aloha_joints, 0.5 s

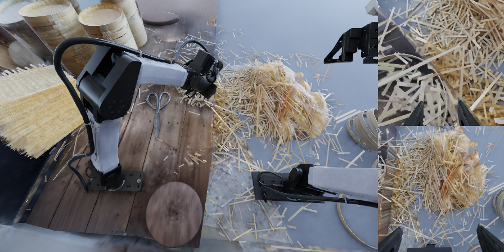R joints -14 76 99 -84 -5 -11, 274 -359 321, 50 -2 -86, -1 -100 1, 92. L joints -40 121 82 -11 2 4, 412 -39 54, 47 -43 -77, -69 -72 -1, 40. Camera -68 20 573, 48 5 -88, 5 -100 -3
[-0.697, 2.117, 1.430, -0.198, 0.041, 0.063, 0.44, -0.238, 1.332, 1.731, -1.460, -0.092, -0.195, 1.00]

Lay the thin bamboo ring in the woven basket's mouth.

[-0.704, 2.140, 1.397, -0.147, 0.039, 0.052, 0.44, -0.238, 1.332, 1.731, -1.460, -0.092, -0.195, 1.00]
